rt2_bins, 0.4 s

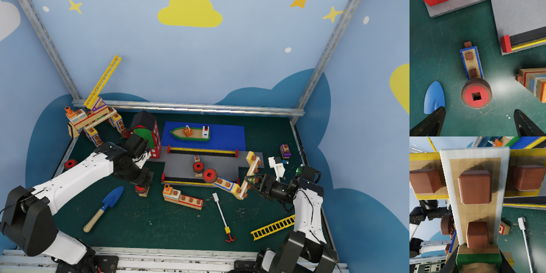R 256 -246 195, 45 84 -29, 13 -38 -91, 31. L 282 161 117, 19 -8 -98, -27 -96 2, 81. Camera -115 -76 901, 62 -1 -78, 3 -100 3

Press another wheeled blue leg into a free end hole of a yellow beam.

0 128 128 128 128 128 128 255 128 128 128 128 127 128 28
